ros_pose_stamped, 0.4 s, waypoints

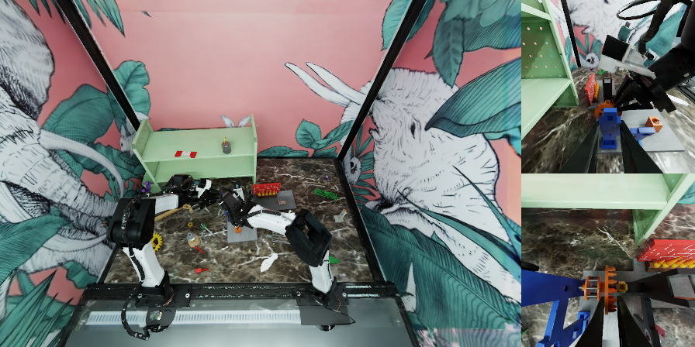R 362 34 96, 73 8 -68, 12 -99 0, 14. L 374 118 134, 9 -99 -14, -100 -9 -1, 25. Camera -106 -46 891, 63 -2 -77, -1 -100 2
right_pose: {position: {x: 0.3620, y: 0.0336, z: 0.0959}, orientation: {x: -0.915, y: -0.053, z: -0.400, w: 0.023}}
right_gripper: {position: 0.0143}
left_pose: {position: {x: 0.3739, y: 0.1177, z: 0.1343}, orientation: {x: 0.555, y: -0.510, z: 0.488, w: 0.440}}
left_gripper: {position: 0.0254}

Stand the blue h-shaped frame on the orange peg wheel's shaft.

right_pose: {position: {x: 0.3623, y: 0.0338, z: 0.0956}, orientation: {x: -0.915, y: -0.055, z: -0.400, w: 0.024}}
right_gripper: {position: 0.0000}
left_pose: {position: {x: 0.3769, y: 0.1186, z: 0.1290}, orientation: {x: 0.568, y: -0.506, z: 0.483, w: 0.433}}
left_gripper: {position: 0.0000}
